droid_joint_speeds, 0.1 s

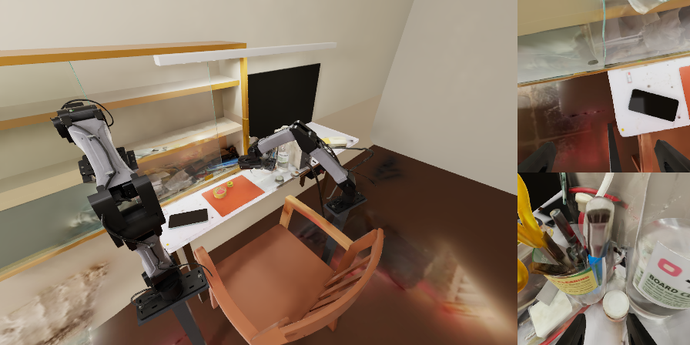R joints 42 138 106 -73 61 112, 405 -235 57, 48 -74 -47, -86 -51 -6, 39. L joints 12 76 99 -84 6 10, 273 444 307, 48 0 -88, 0 -100 0, 90. Camera -402 326 689, 70 -42 -58, -51 -86 0

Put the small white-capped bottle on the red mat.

[-0.06, 0.13, -0.03, 0.01, 0.02, 0.06, 0.59, 0.00, 0.00, 0.00, 0.00, 0.00, 0.00, 0.02]
